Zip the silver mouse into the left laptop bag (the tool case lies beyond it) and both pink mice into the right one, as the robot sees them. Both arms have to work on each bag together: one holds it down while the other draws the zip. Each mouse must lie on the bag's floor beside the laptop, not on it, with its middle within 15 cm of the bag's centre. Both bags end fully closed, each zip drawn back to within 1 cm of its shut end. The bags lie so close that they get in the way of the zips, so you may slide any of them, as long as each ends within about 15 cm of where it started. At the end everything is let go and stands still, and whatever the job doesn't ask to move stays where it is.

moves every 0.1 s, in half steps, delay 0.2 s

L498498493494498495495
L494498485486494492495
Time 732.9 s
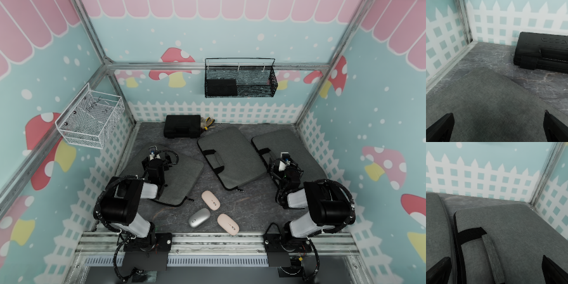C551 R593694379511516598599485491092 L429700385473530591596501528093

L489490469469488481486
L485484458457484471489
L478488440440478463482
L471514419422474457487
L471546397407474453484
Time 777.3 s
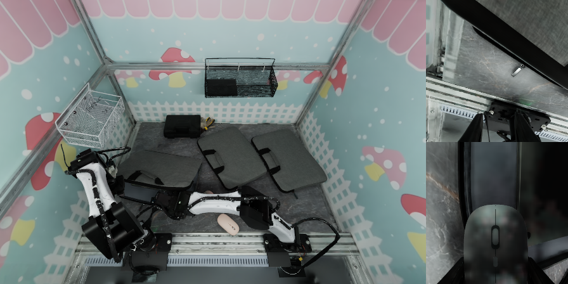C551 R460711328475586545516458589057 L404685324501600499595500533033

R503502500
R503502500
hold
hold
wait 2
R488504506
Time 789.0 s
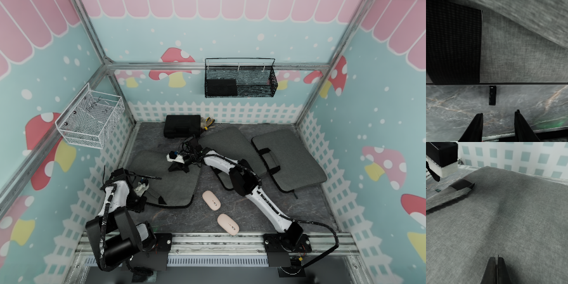C551 R444714371413538468466501594000 L417718319501600496597498478033

R519624492504506478500 L495530516506498502500
R524638488501506473500 L495520516506498502500
R529650489501508470500 L496512518506498502500
R529648489499508469500 L498506516506500502495
R529646489497508468500 L499504512504498501495
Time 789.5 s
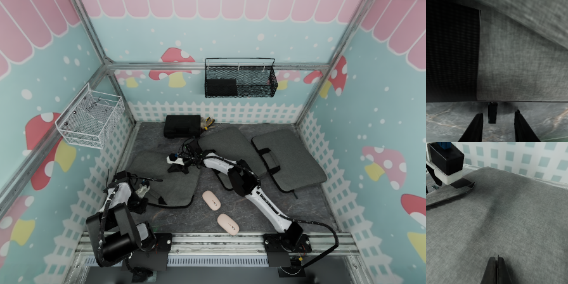C551 R443715371412536469465496594000 L417722320501600497598498479033

R529642489496510466500 L500502510503498500491
R529640489495510468500 L501502508503498500491
R530640491495510468500 L501502506502500501491
R530640491495510468500 L501502506502500501491
R530640491495510468500 L503500502500500500492
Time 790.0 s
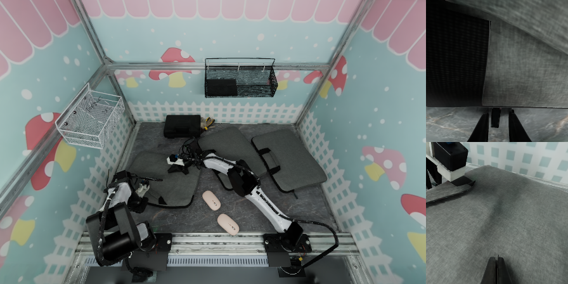C551 R443716371412535469465494593000 L416722321500600499598500479018

R529640489495510468500 L503500500500500500493
R529640489495510468500
R529640489495510468500 L505500496
R529638489495510468500 L505500496
R529640489495510468500 L505500496
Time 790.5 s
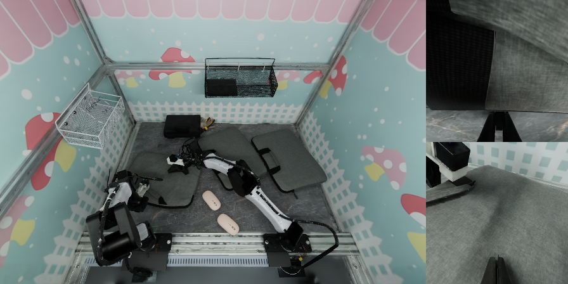C551 R443716371412535469465494593000 L416723322499600499598501479008

R530638491495510468500 L505500496
R530638491493510467500 L505500496
R530638491493510467500 L505500496
R529638489493510467500 L504500498
R529638489493510467500 L502500497
R529638489495510468500
R529638489493510467500
R529638489493510467500 L508500496
R530638491493510467500 L514500495
R530638491493510467500 L527502491498498499500
R529638489493510467500 L537502491
R529638489493510467500 L543502490498494499500
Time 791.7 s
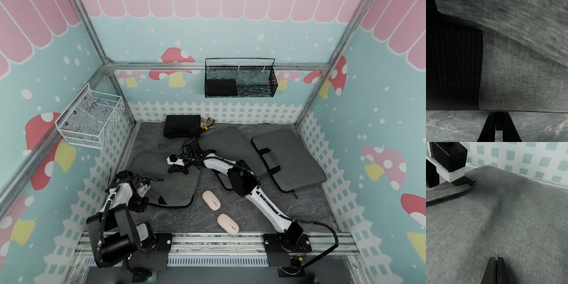C551 R443716371412535469465494593000 L417723322499600499598501478008

R529638489495510468500 L544502489498494496500
R530638491493510467500 L544502489498492496500
R529638489495510468500 L545502492500492497500
R529638489493510467500 L547500491500492497500
R529638489493510467500 L546500490500492497500
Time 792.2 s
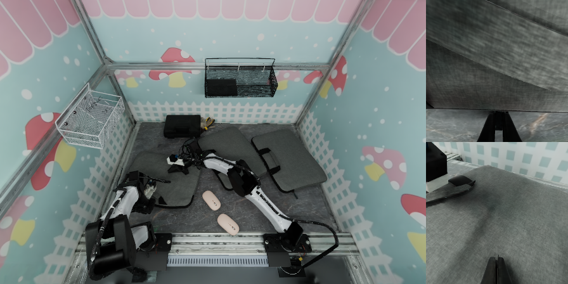C551 R443716371412535469465494593000 L425722320498600499597501478008

R530638491493510467500 L545500492500488497500
R530638491495510468500 L543500493500486497500
R529638489495510468500 L545500494500484497500
R529638489493510467500 L545500494500482497500
R529638489493510467500 L545500497500482497500
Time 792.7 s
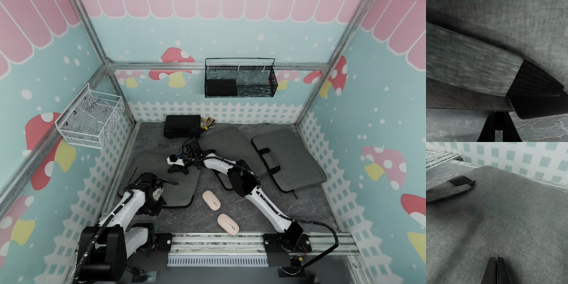C551 R443716371412535469465494593000 L434722318498600499598501478008

R529638489495510468500 L545500497500480497500
R529638489493510467500 L547500498501480496500
R529638489493510467500 L546500500501482496500
R529638489493510467500 L547500501500482497500
R530638491493510467500 L549498502500484497500
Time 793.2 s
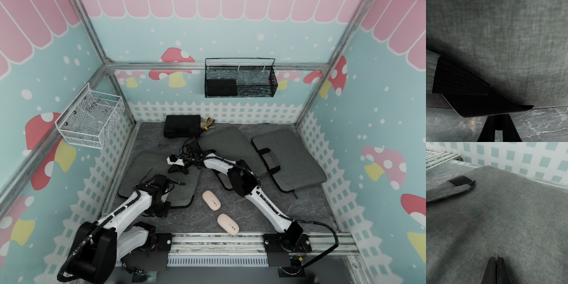C551 R443716371412535469465494593000 L444722316499600500599501483008

R530638491493510467500 L550498504500484497500
R529638489493510467500 L550496504501484496500
R529638489493510467500 L549498502500482497500
R529638489493510467500 L547498501500480497500
R530638491493510467500 L546498503500480497500
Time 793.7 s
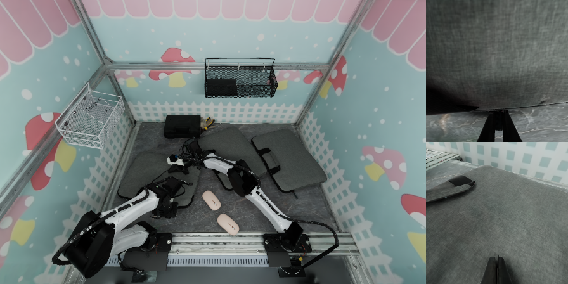C551 R443716371412535469465494593000 L453722315499600500599501487008

R529638489493510467500 L543498503500480497500
R529638489493510467500 L542498502498480499500
R529638489493510467500 L540498504498478499500
R530638491493510467500 L539498505498476496500
R529638489493510467500 L536498505499474494500
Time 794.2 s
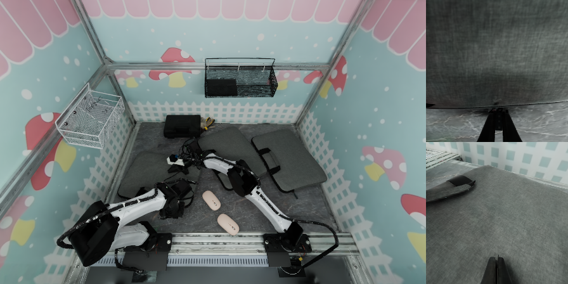C551 R443716371412535469465494593000 L459722315499600500600501494008

R529638489493510467500 L536498505499474492500
R529638489493510467500 L539498508500474490500
R530638491493510467500 L532498507500480490500
R529638489493510467500 L525498507501486493500
R529638489493510467500 L519498508499492494500
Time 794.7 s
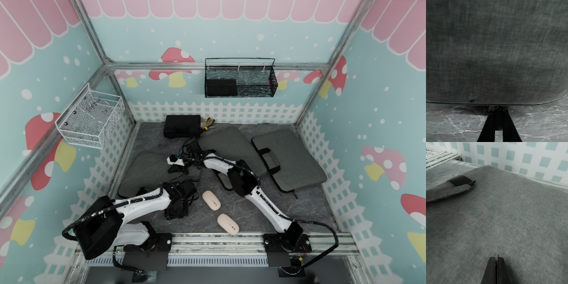C551 R443716371412535469465494593000 L465722315501600500600499507009

R529638489493510467500 L517498508499496494500
R529638489493510467500 L517498508499498494500
R530638491493510467500 L517498508
R530638491493510467500 L514498508
R529638489493510467500 L511498509
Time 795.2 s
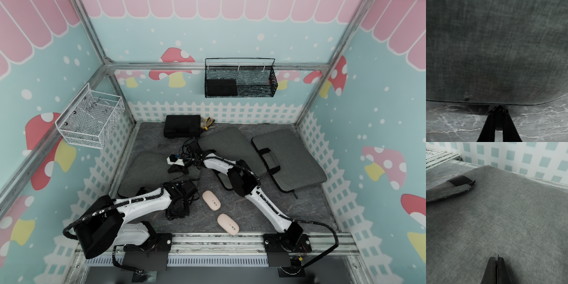C551 R443716371412535469465494593000 L466722315502600499599498510009

R529638489493510467500 L509498507
R529638489493510467500 L507498508
R529638489493510467500 L505498506
R529638489493510467500 L502498507
R529638489493510467500 L502498504
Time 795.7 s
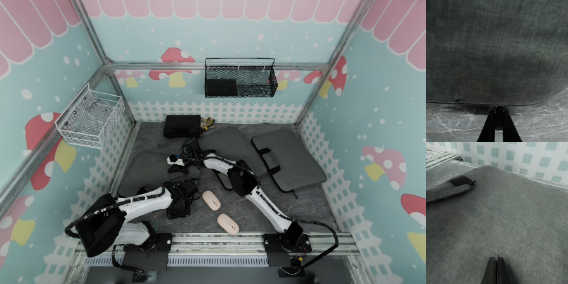C551 R443716371412535469465494593000 L467722315503600498599497510009

R530638491493510467500 L502498504
R529638489493510467500 L502498504
R529638489493510467500 L501498506
R529638489495510468500 L501498506
R530638491493510467500 L500498503
R530638491493510467500
R529638489493510467500
R529638489493510467500 L500498503
R529638489493510467500
R529638489493510467500
R529638489493510467500 L499498504
R530638491493510467500
R530638491493510467500 L505498504503496500500
R529638489493510467500 L509498505502494497500
R529638489493510467500 L515498507504488495500
R529638489493510467500 L521498509502482494500
R530638491493510467500 L528498509503480492500
R529638489493510467500 L531498512505480491500
R529638489493510467500 L534498511504478488500
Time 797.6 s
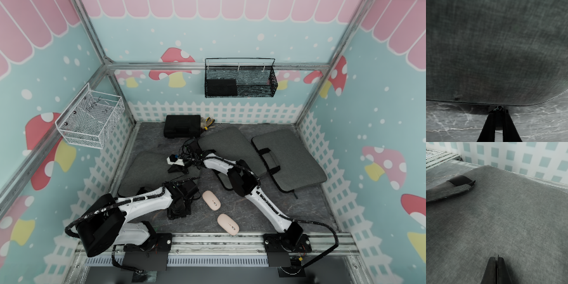C551 R443716371412535469465494593000 L467722315504600499599496516009

R529638489493510467500 L535498514504476488500
R530638491493510467500 L536498515504474488500
R529638489493510467500 L539496518507472488500
R529638489493510467500 L541498519507468488500
R529638489493510467500 L540498521507464488500
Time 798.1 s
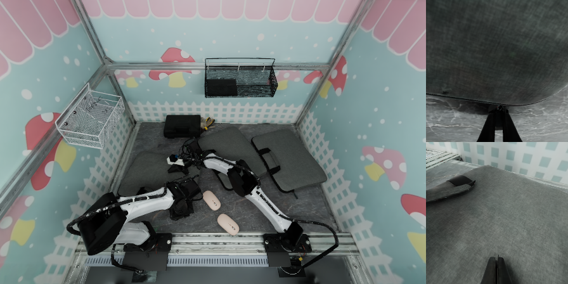C551 R443716371412535469465494593000 L471722315507600500595494530009

R529638489493510467500 L538498522509460489500
R530638491493510467500 L537498524509456489500
R529638489493510467500 L538498527510452490500
R529638489493510467500 L535498530510448490500
R529638489493510467500 L534498531510446490500
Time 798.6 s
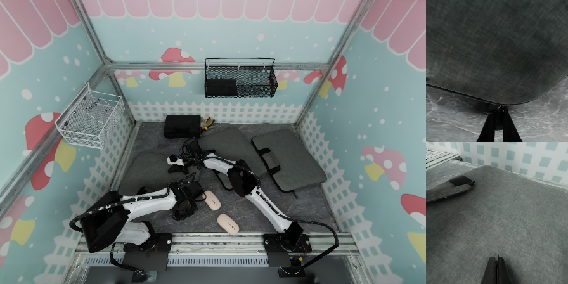C551 R443716371412535469465494593000 L476722317510599504586489550009

R530638491493510467500 L533498533513446490500
R530638491493510467500 L533498536513446490500
R529638489493510467500 L532498537515446491500
R529638489493510467500 L529498538515454491500
R529638489493510467500 L525498540516460492500
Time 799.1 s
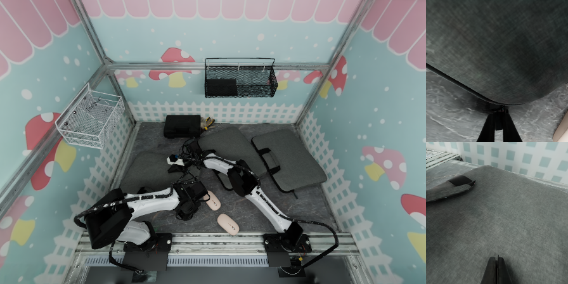C551 R443716371412535469465494593000 L479722319511599509566486574009

R529638489493510467500 L522498540516472492500
R529638489493510467500 L519498540516480495500
R529638489493510467500 L518498542516486495500
R530638491493510467500 L515498542518490496500
R529638489493510467500 L515498542519490495500
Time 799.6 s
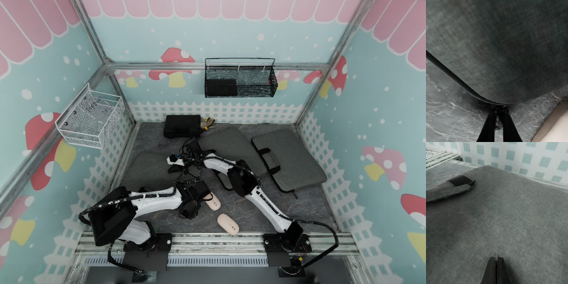C551 R443716371412535469465494593000 L482722322512598513553483583009

R529638489493510467500 L514498544519492495500
R529638489493510467500 L513498545519492495500
R530638491493510467500 L510498549519490495500
R529638489493510467500 L508500549521490496500
R529638489493510467500 L506498551521490496500
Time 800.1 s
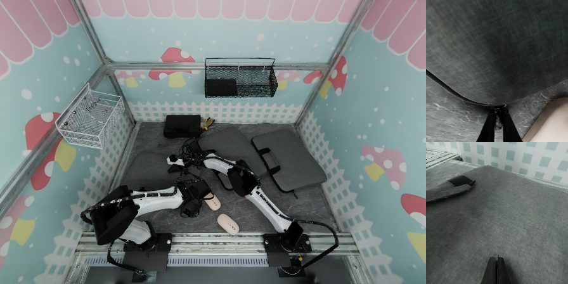C551 R443716371412535469465494593000 L484722324514598516551479583009

R529638489493510467500 L506500551520490498500
R530638491493510467500 L505500552518488499500
R530638491493510467500 L504500554517488501500
R529638489493510467500 L504500554516488502500
R529638489493510467500 L502500552516490502500
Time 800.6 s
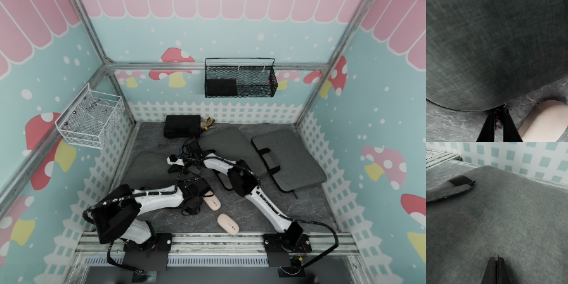C551 R443716371412535469465494593000 L486722328516597520547475585009

R529638489493510467500 L502500552516490502500
R529638489493510467500 L502500552516490502500
R530638491493510467500 L502500552515492504500
R530638491493510467500 L504500554515492504500
R529638489493510467500 L505500552513494503500
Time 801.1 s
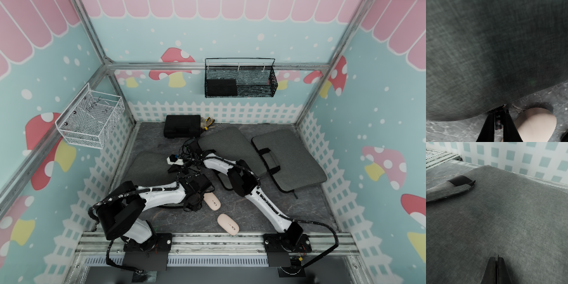C551 R443716371412535469465494593000 L486722333515597521543475587009

R529638489493510467500 L504500544513496503500
R529638489493510467500 L504500534514498501500
R530640488493510467500 L504500531514498501500
R530640488493510467500 L504500531514498501500
R530640488493510467500 L504500531514498501500
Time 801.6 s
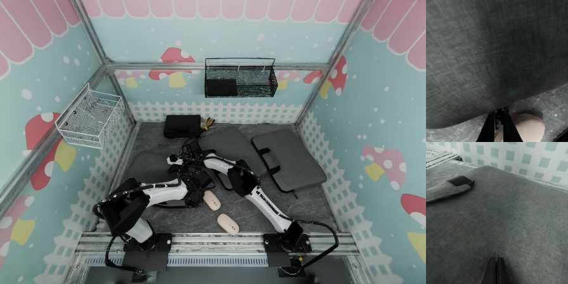C551 R443716371412535469465493593000 L486722336514597521541475588009

R530640488493510467500 L504500531514498501500
R530640488493510467500 L504500531514498501500
R530640488493510467500 L502500530514498501500
R528622487493508469500 L502500514507500501521
R527604488494508472500 L498500499500500500521
R525564487496506482500 L493502492496500502513
R523526487497502490500 L482508481491500505500
R534486479496502492500 L480508477489500507500
R543456470495500494500 L480508477489500507500
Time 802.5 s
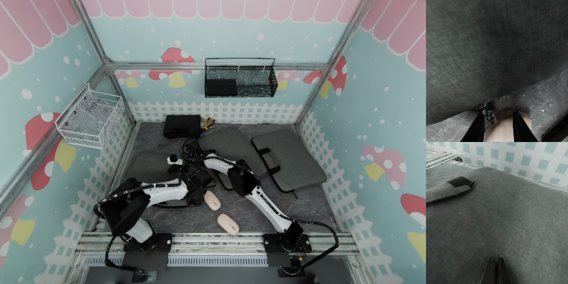C551 R443714371411534470465490593000 L489721339517595526540469586030

R574428474491512483514 L480508477489500507500
R594392490490526477507 L480508477489500507500
R603380527489544466507 L480492477489500507500
R601386559488558457500 L482476481492500507500
R602420571481568447512 L485442486486502512500
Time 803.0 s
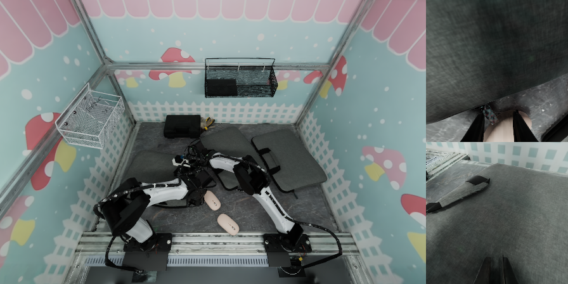C551 R456706367413542473472503596007 L488721338516596525540471587030

R609464565471572437509 L492416491478504516500
R613484560466576430512 L490424490474504520500
R618480554467576431508 L476454476469506524500
R624478546469578433511 L462498461470506525500
R630486538469580433507 L462516461476504522500
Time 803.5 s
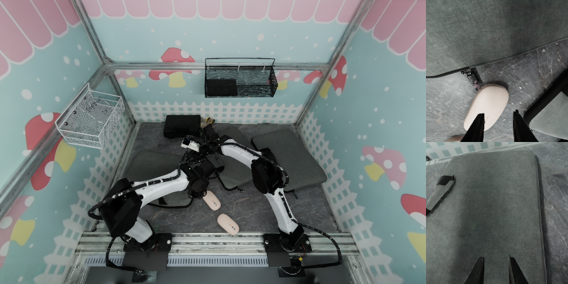C551 R473695382425566499515519597026 L491706341514597520542476588030

R634502526469580433511 L473514469483502515500
R635520519469582433508 L483510479490502510500
R638548511464582432511 L487510485491502508500
R642566507461584429507 L490508487492502507500
R640566503463580433509 L491506488494502505500
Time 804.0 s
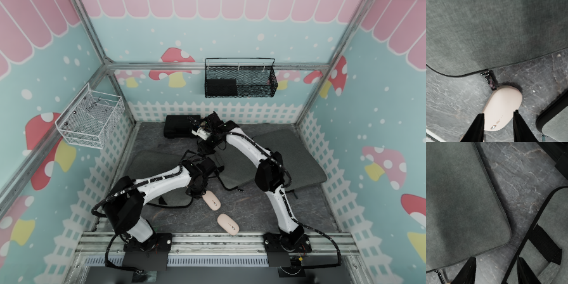C551 R490690390450585515558521579041 L487707338508599512544486589030

R634556498468574437506 L495504494
R605552488477552452500
R576552481485532463500
R552538475488516473500
R530500488499508484500
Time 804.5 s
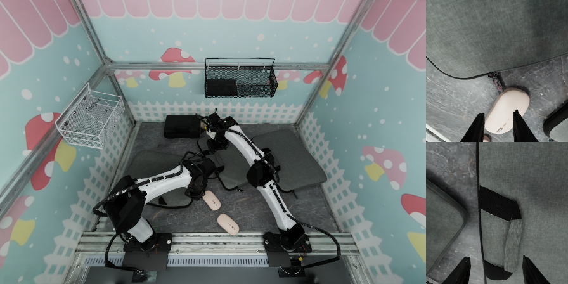C551 R509704392485599509590509542051 L486708336505599509545490589030

R515464504512504494500
R513466503509502495500
R514466501509502495500
R513464500509502495500
R511464499508502496500
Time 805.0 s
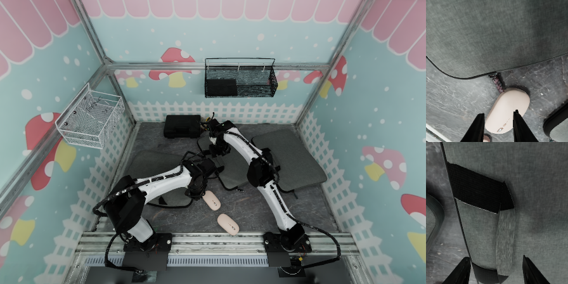C551 R512709391490599506592507539051 L486708336505599509545490589030

R510474497505500496500
R508490496
R506508492
R503514492495500496500
R502512494
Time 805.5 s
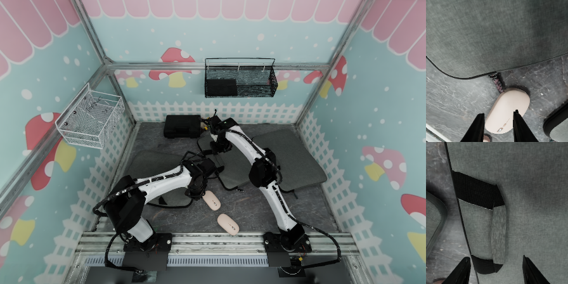C551 R513703392491599512592504538051 L486708336505599509545490589030

R500506500
R500506500
R499504502
R497504500
R497504500
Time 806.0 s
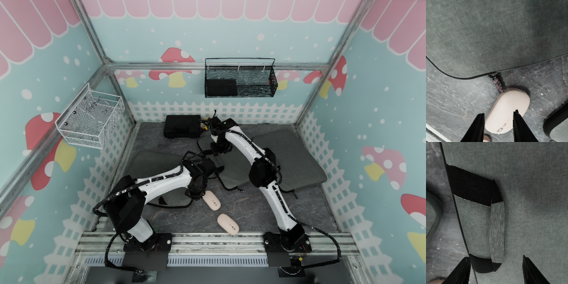C551 R514704391492599510592503538052 L486708336505599509545490589030

R497504500
R499504502
R499504502
R499504502
R497504500
R497504500
R499504502
R499504502
L483494502
L465490503499500502500
L421476504496504502515
L384464499495508504515
L347462495492512507515
L333468489489518507508
L325488483485522509505
